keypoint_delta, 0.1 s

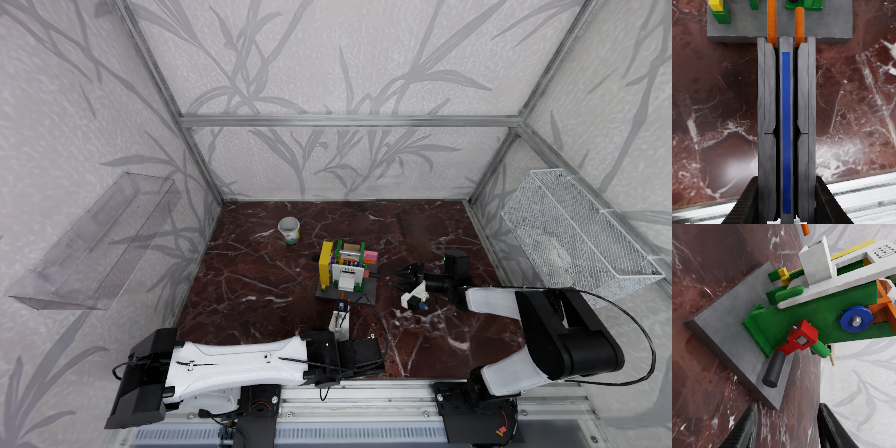R 191 703 359, -89 33 31, -18 -89 42, 44. L 10 679 160, 10 90 42, 99 -3 -16, 36. Camera 800, 0 77 64, 100 0 0

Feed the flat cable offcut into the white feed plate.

R500500500501504498499496501 L499500502486499507508498504
